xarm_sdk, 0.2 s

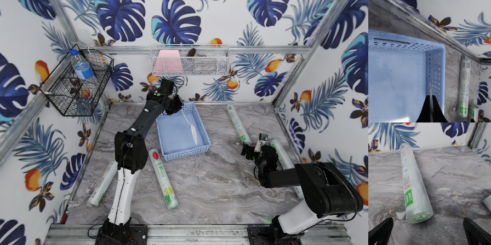R 396 -309 62, 91 -11 -40, -13 -99 -4, 94. L 580 78 158, 52 -43 -74, 21 -77 60, 2. Camera -56 61 808, 63 0 -78, 0 -100 0
right.set_servo_cartesian([396.4, -308.6, 62.2, -174.3, -66.2, -12.9])
right.set_gripper_position(850)
left.set_servo_cartesian([580.5, 77.9, 157.8, 140.9, -17.8, 29.3])
left.set_gripper_position(20)

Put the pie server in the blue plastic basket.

right.set_servo_cartesian([396.5, -308.6, 62.2, -174.3, -66.3, -12.9])
left.set_servo_cartesian([585.9, 70.1, 107.8, 141.2, -12.4, 29.7])
left.set_gripper_position(0)
